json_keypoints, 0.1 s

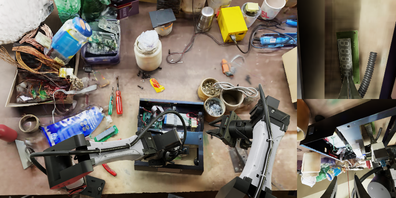R 289 -189 180, 4 65 -76, -99 14 7, 25. L 185 -50 29, 10 -24 -97, -96 -28 -2, 0. Camera 19 -42 1019, 35 10 -93, 27 -96 0
{"right": {"points": [284.7, -267.7, 271.1, 311.2, -192.6, 178.6, 266.7, -186.3, 182.0]}, "left": {"points": [173.1, -20.3, 145.1, 175.0, -52.4, 29.0, 194.1, -46.7, 29.5]}}

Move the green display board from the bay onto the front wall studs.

{"right": {"points": [284.8, -267.7, 271.0, 310.8, -192.4, 178.5, 267.1, -186.3, 181.8]}, "left": {"points": [173.4, -21.2, 148.2, 164.1, -56.1, 31.5, 207.9, -43.3, 33.1]}}
